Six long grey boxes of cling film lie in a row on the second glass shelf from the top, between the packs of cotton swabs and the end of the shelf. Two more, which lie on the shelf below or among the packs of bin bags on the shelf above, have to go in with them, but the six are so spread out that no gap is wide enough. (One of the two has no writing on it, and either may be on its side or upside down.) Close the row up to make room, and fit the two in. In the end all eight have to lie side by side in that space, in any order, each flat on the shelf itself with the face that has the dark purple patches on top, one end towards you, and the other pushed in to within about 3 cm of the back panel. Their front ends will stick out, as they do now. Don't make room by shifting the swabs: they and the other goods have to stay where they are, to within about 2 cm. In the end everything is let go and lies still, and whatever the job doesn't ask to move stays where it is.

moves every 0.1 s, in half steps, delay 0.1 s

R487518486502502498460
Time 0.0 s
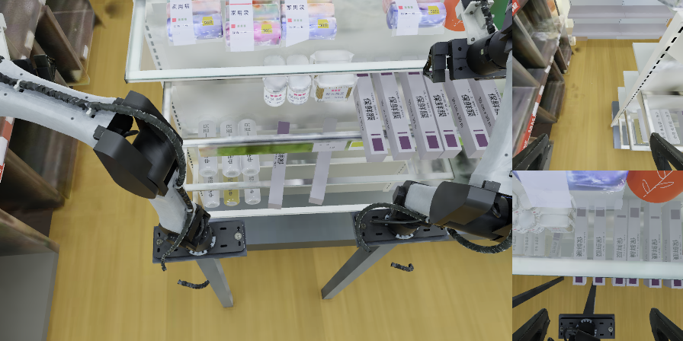C563 R589637369495588548600501510093 L392637373494555583600500507093

R474534471503504493460
R465554456504506491460
R470558451508510490460
R485550464509514492460
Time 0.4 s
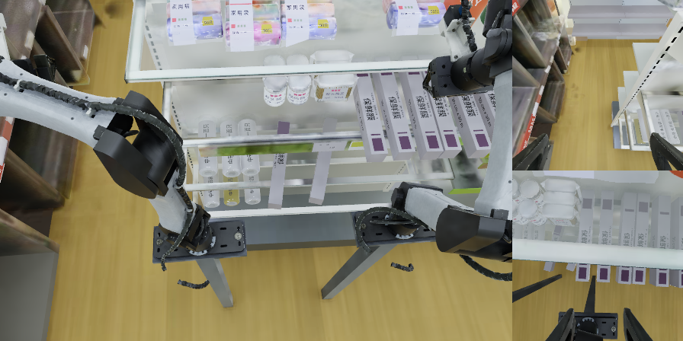C563 R583644362496587549599497514027 L392637373494555583600500507093

R494552471509516492474
R497560476511518492491
R500552480509516494500
R505554483513518495500
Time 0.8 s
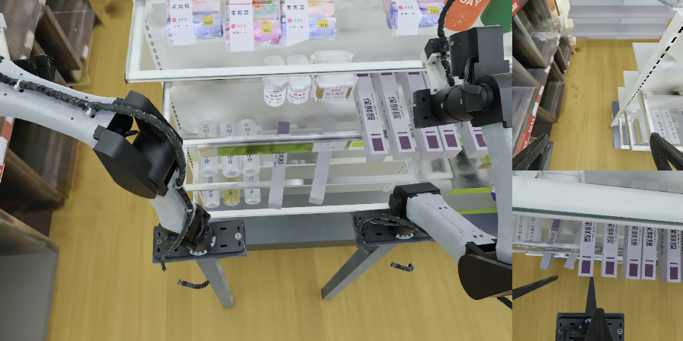C563 R579653357498586551599493514000 L392637373494555583600500507093

R508560490515522495500
R506554491511516496500
R506556501513518495500
R510558510517524495500
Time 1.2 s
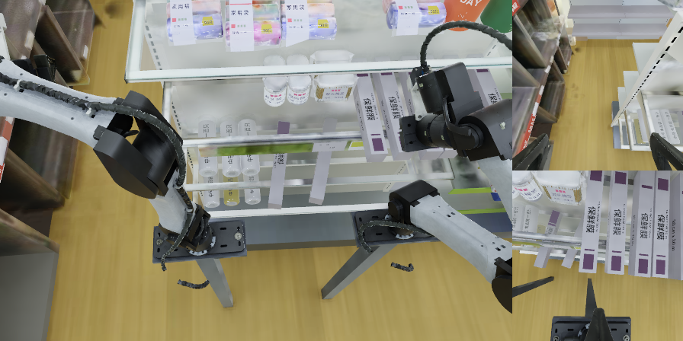C563 R578664353501585553599491513000 L392637373494555583600500507093

R504560511515518495500
R498556521519520494500
R493554534522526496500
R485558540524522495500
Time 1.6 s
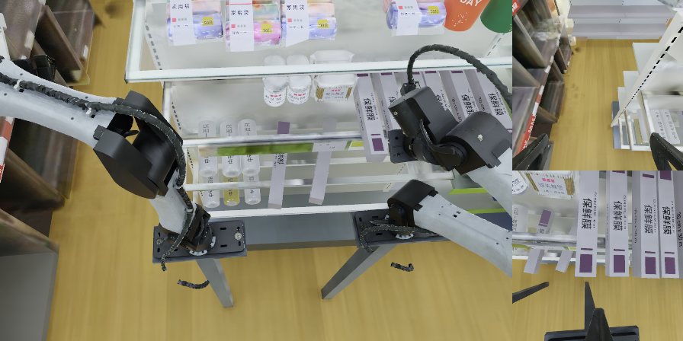C563 R576675354506583556599487510000 L392637373494555583600500507093

R479554549526526495500
R469546559527526495500
R465536560527524495500
R459524569532526496500
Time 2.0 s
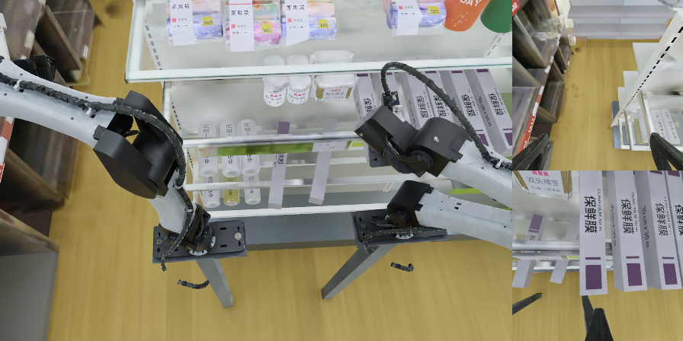C563 R572686359515579560598480502000 L392637373494555583600500507093

R458512574536524499500
R463502569535522501500
R470496563531518502500
R476490556527514503500
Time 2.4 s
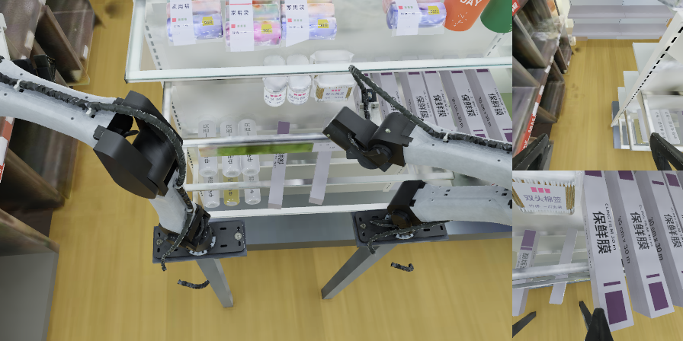C563 R564692369524572565597476490000 L392637373494555583600500507093

R483486550523512502500
R487484545520510500500
R490482541518510500500
R491480535516508499500
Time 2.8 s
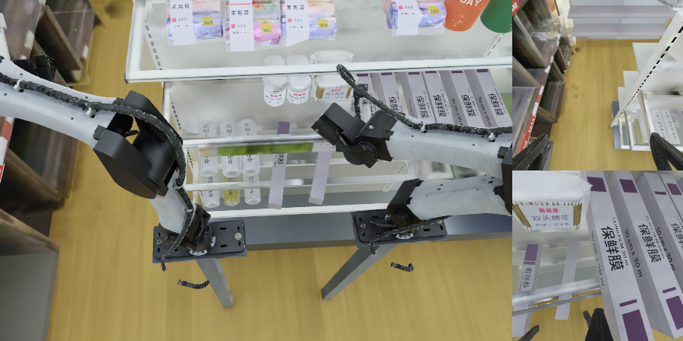C563 R561693374526568569596478485000 L392637373494555583600500507093

R494480532514506499500
R495480527514506497500
R498482523511504496500
R500486512507502495500
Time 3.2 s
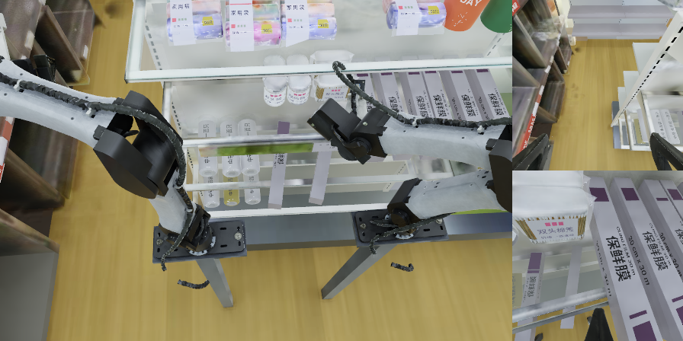C563 R559693377526566570596480483000 L392637373494555583600500507093

R505488503503500495500
R507488503503502493500
R507488503503502493500
R509488502503502493500
R509490502503502493500
R509490502503502493500
R509490502503502493500
R509490502503502493500
R509490502503502493500
R509490502503502495500
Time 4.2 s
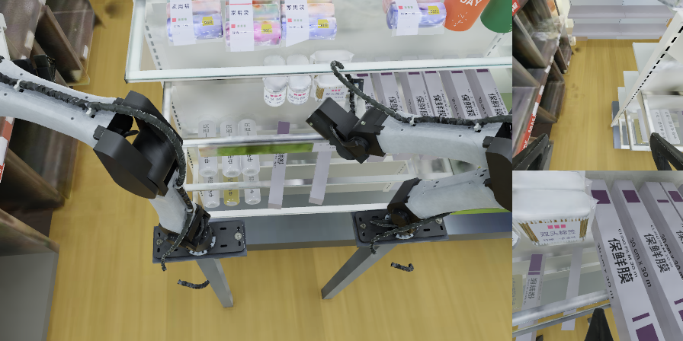C563 R559693377527566570596480483000 L392637373494555583600500507093

R507492503
R504494501
R504496501
R502496502
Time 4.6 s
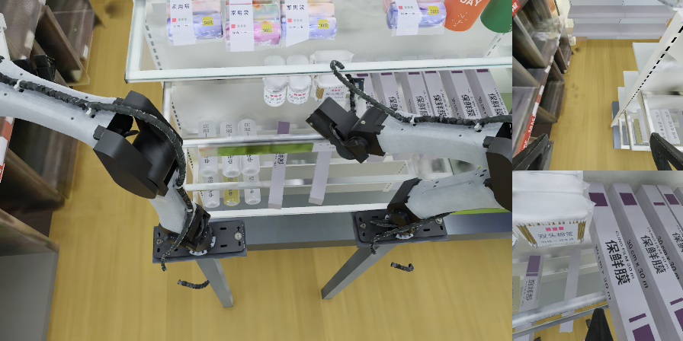C563 R560692378528565571596478482000 L392637373494555583600500507093

R502496502
R502496502
R502496502
R502496502
R502496500
R502496500
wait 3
R499514516
R500530531
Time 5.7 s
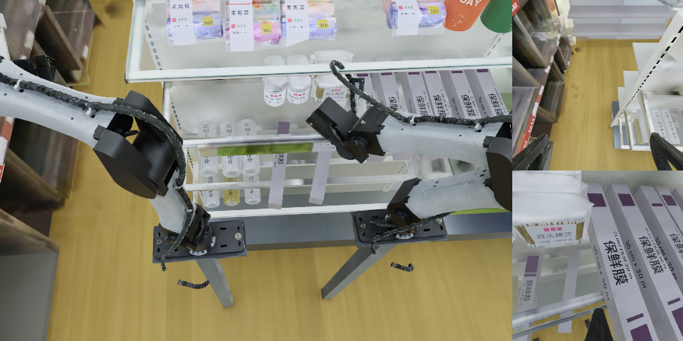C563 R560692378529564571596478482000 L392637373494555583600500507093

R500548549
R499562555
R494564560498494502500
R487558566499490506500
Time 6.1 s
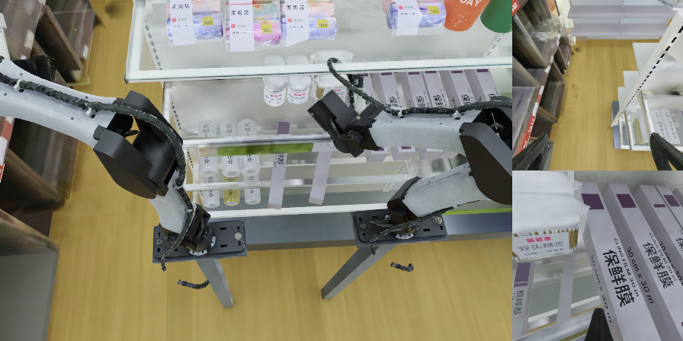C563 R563699386534564569594474478000 L392637373494555583600500507093

R484550573502490508500
R484544575502488508500
R503532565502488508500
R518518558504488509500
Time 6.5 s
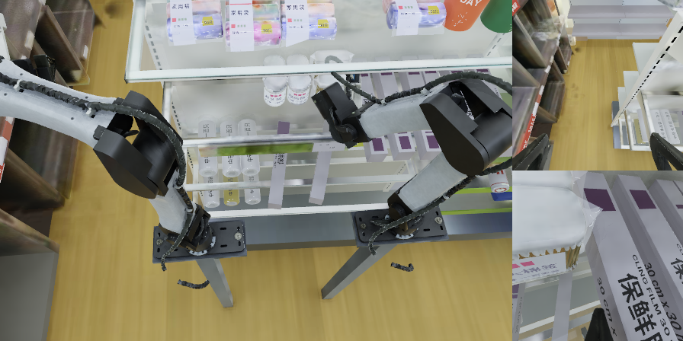C563 R565706394535564568594473478000 L392637373494555583600500507093

R531504543504488511500
R539508523502488508500
R544512506499488504500
R545506501501488504500
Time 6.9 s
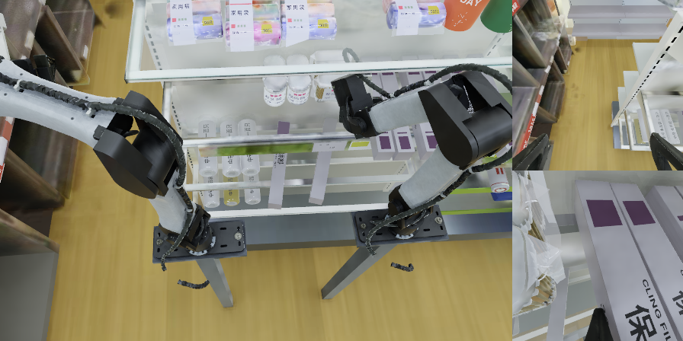C563 R573707401533565569595476478000 L392637373494555583600500507093

R547504501501490504500
R551504500500490502500
R551504500500490502500
R551504500502490502500
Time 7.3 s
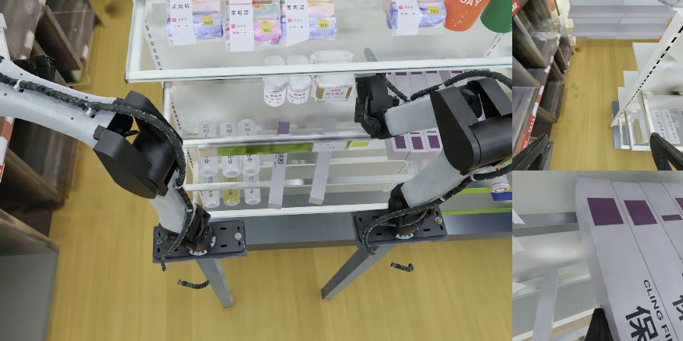C563 R581707401531565569595477478000 L392637373494555583600500507093

R553502498502492502500
R553502498502492500500
R544502497502492500500
R538500497502492500500
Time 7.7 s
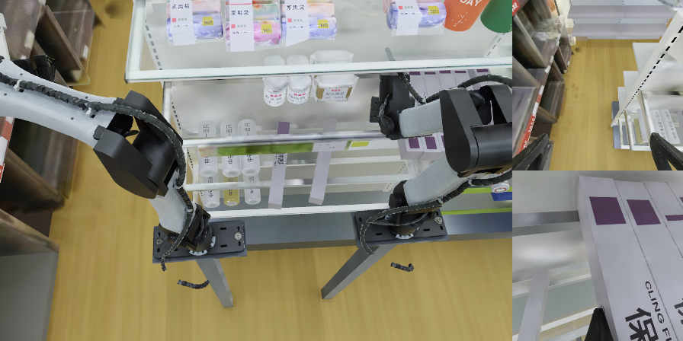C563 R591707401530566569596478480000 L392637373494555583600500507093

R534500497504494497500
R532500496504494497500
R524498497504496497500
R516498497
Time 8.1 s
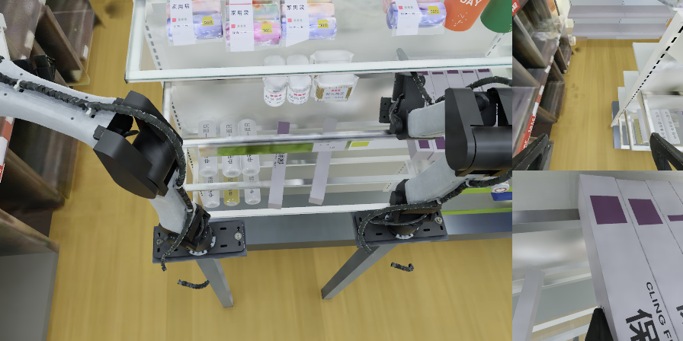C563 R595707401528566569596478482000 L392637373494555583600500507093

R510498498
R508498498
R489492486
R469486476
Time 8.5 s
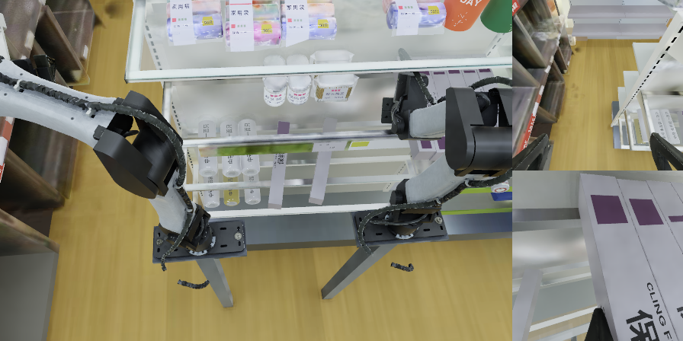C563 R596707401528566569596478483000 L392637373494555583600500507093

R462474452
R460470434
R474474420
R480482412493502504500
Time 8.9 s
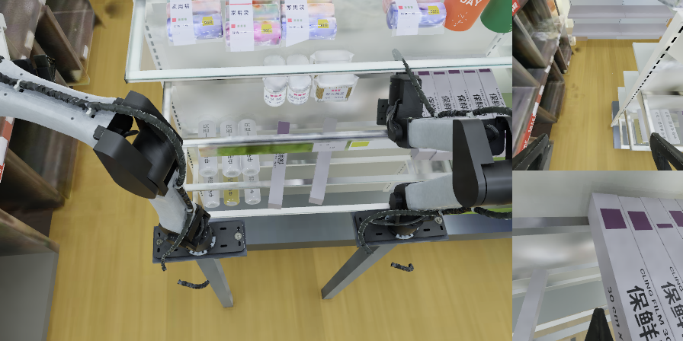C563 R590698395529561574596477482000 L392637373494555583600500507093

R488492411487502505500
R490500408484500503500
R494504407482500502500
R497502411482500502500
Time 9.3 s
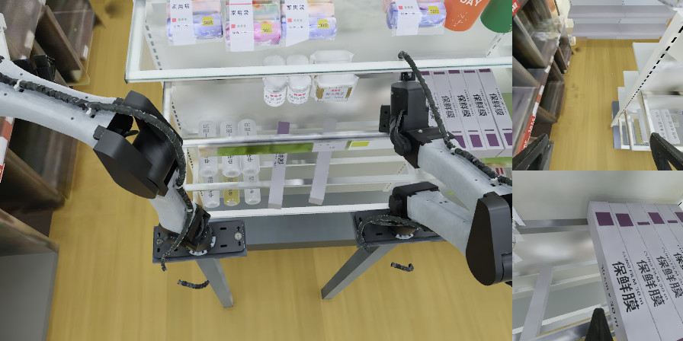C563 R588690384528560575596478482000 L392637373494555583600500507093

R502510438484502501500
R504512469488504502500
R500516490491502504500
R496508499
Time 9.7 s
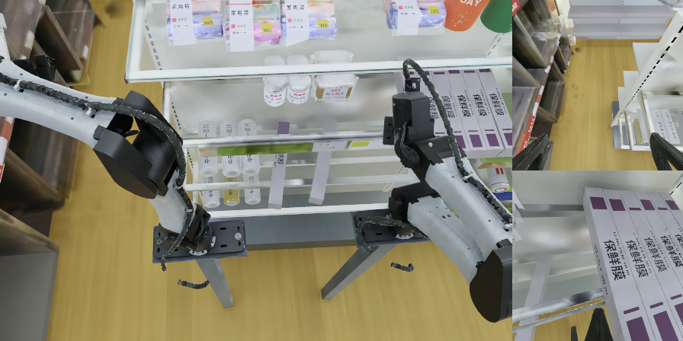C563 R589690377530563572595476482000 L392637373494555583600500507093

R493502504
R491498506503498505500
R491498508503498505500
R491498508503500505500
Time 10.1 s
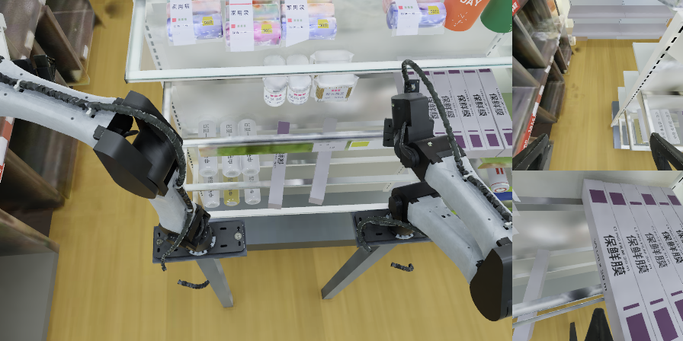C563 R589691376530564570595475482000 L392637373494555583600500507093

R491498508503500505500
R491496508503500505500
R491496508504498507500
R491494508505498507500
R491496508505498507500
R487496509505496507500
R489496508504496507500
R489496508504496507500
R464504503498494511540
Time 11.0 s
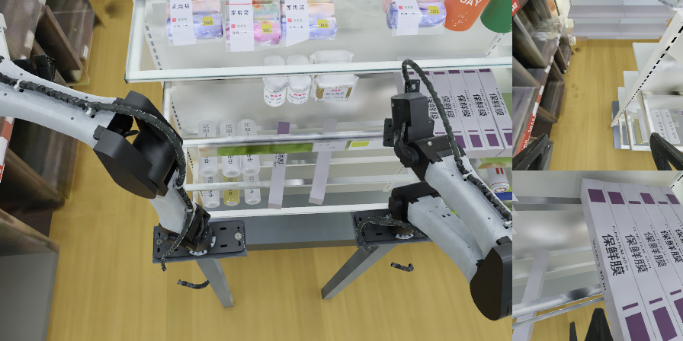C563 R590691376531564570595475481000 L392637373494555583600500507093

R436510498493490516540
R414518489485490519540
R413524481484494522540
R426524476484502520540
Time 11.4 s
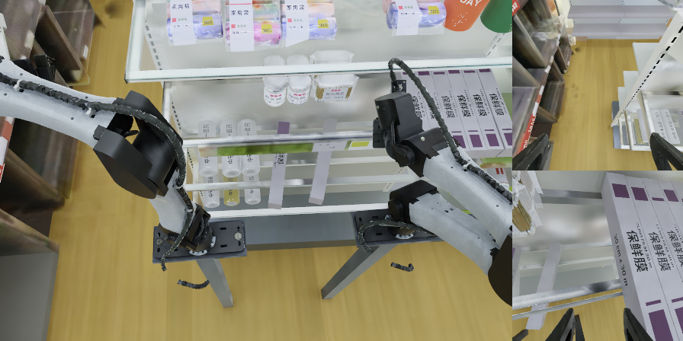C563 R580693375523569568597478490055 L392637373494555583600500507093

R431528471484504520528
R430530467484506520512
R428532465484506520505
R427534461484506520500
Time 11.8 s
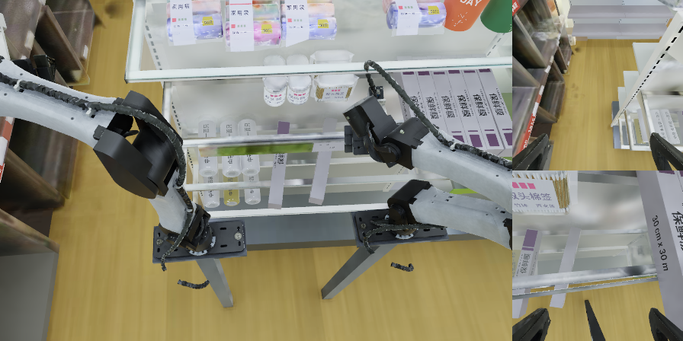C563 R568697371516577561598483496092 L392637373494555583600500507093

R427536461485508519500
R426538458484508520500
R447528470489508516500
R448530465487510517500
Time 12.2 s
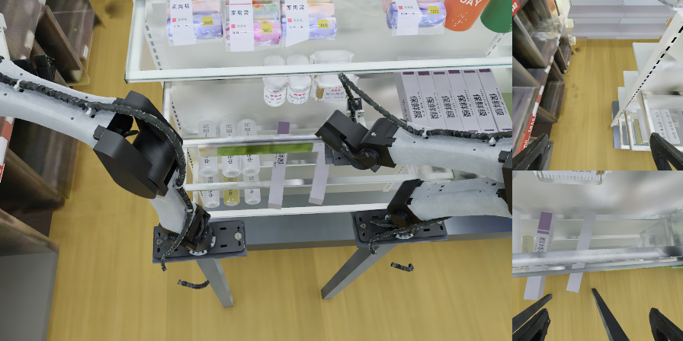C563 R557703365512583555599486499093 L392637373494555583600500507093

R441538461485508515500
R427548451481504516500
R446536464485506515500
R447538461485508517500
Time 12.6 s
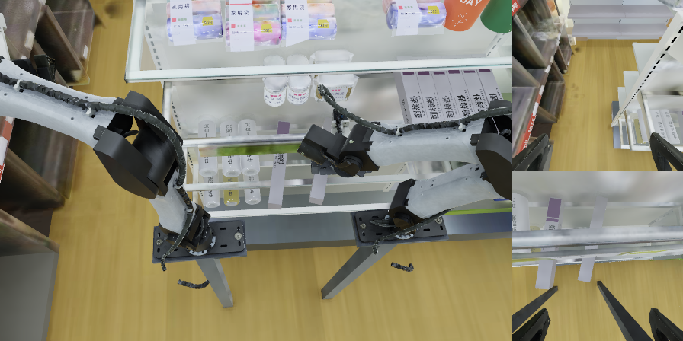C563 R549708360510586550599489499093 L392637373494555583600500507093

R442542456483508516500
R430556447480506514500
R449544457484506511500
R453546456484508513500
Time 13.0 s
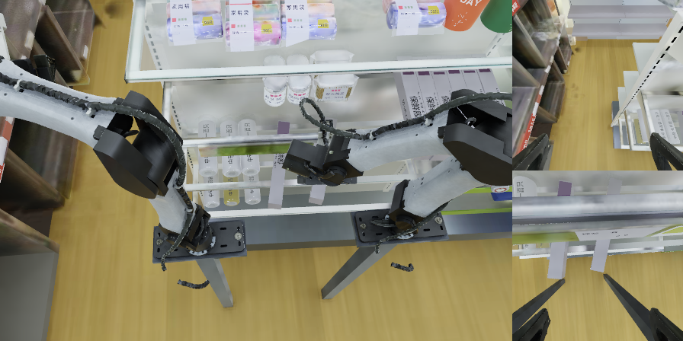C563 R541714355507589545600492499093 L392637373494555583600500507093

R454552452482508514500
R450564445480506512500
R452574442480508510500
R454578444480510512500
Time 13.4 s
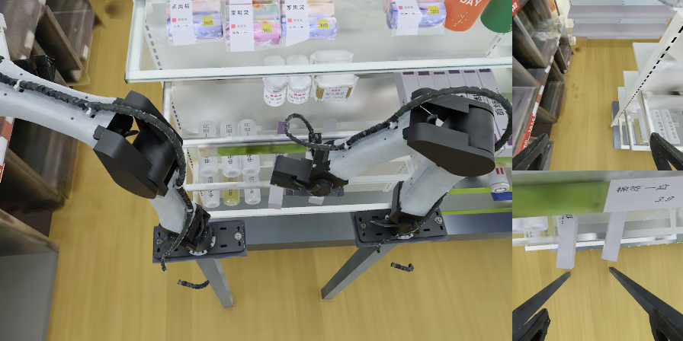C563 R533722348505592540600495498093 L392637373494555583600500507093

R462568452482508512500
R469574457480510510500
R470580461480510510500
R475576464481508508500
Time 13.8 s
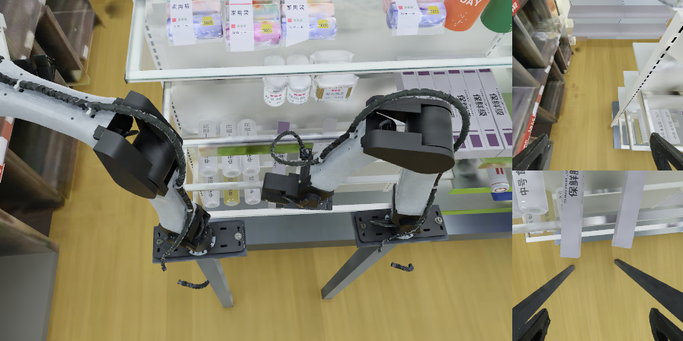C563 R528733343504594534600498495093 L392637373494555583600500507093

R474580471481508508500
R471582479481508508500
R469590486481508508500
R470592494483508505500
